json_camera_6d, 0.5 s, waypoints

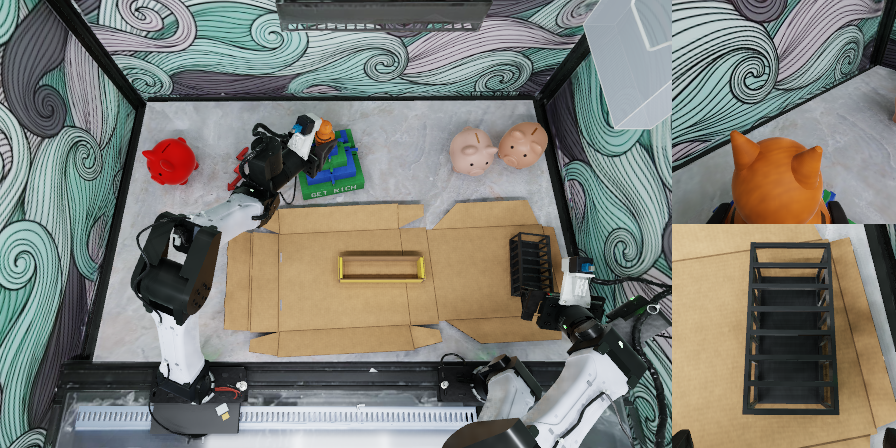R 440 145 782, 7 -29 95, 99 11 -4, 95. L -28 -198 871, 63 -63 45, 77 60 -23, 46. Camera 893, 0 -35 -94
{"right": {"position": [0.440, 0.145, 0.782], "rotation": [0.097, -0.949, -0.301, 0.993, 0.115, -0.041], "gripper": 0.095}, "left": {"position": [-0.028, -0.198, 0.871], "rotation": [0.119, -0.493, -0.862, 0.768, 0.596, -0.235], "gripper": 0.046}}

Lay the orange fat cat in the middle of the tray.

{"right": {"position": [0.440, 0.145, 0.782], "rotation": [0.097, -0.949, -0.300, 0.993, 0.115, -0.040], "gripper": 0.096}, "left": {"position": [-0.024, -0.192, 0.869], "rotation": [0.177, -0.448, -0.876, 0.504, 0.806, -0.311], "gripper": 0.000}}
